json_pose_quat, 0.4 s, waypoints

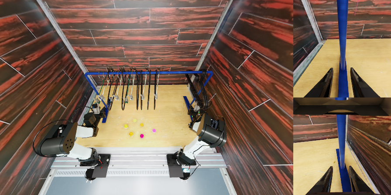R 395 -482 107, 96 -18 -20, -19 -98 -2, 40. L 381 338 108, 98 2 -21, 2 -100 -1, 40. Camera -47 -63 796, 62 0 -79, -1 -100 0
{"right": {"position": [0.395, -0.482, 0.107], "rotation": [0.052, 0.770, -0.082, 0.631], "gripper": 0.040}, "left": {"position": [0.381, 0.338, 0.108], "rotation": [0.011, -0.778, -0.004, -0.628], "gripper": 0.040}}

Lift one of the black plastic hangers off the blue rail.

{"right": {"position": [0.439, -0.497, 0.092], "rotation": [0.056, 0.775, -0.088, 0.624]}, "left": {"position": [0.434, 0.338, 0.091], "rotation": [0.010, -0.784, -0.004, -0.621]}}
